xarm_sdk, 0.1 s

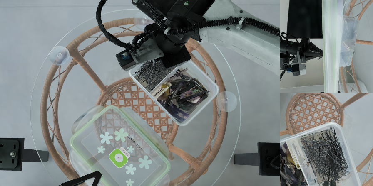R 224 -34 111, -11 25 -96, 90 44 1, 2. L -46 90 139, 69 -71 -16, -16 7 -98, 11. Camera -8 -6 854, 20 1 -98, 2 -100 -1
right.set_servo_cartesian([224.1, -34.4, 111.1, 179.4, -15.6, 116.2])
right.set_gripper_position(15)
left.set_servo_cartesian([-46.2, 90.1, 138.9, -99.4, -4.0, -135.1])
left.set_gripper_position(96)

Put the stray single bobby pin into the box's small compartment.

right.set_servo_cartesian([224.2, -32.6, 109.2, 179.2, -15.8, 116.3])
right.set_gripper_position(0)
left.set_servo_cartesian([-46.2, 90.2, 138.9, -99.3, -4.0, -135.1])
left.set_gripper_position(0)
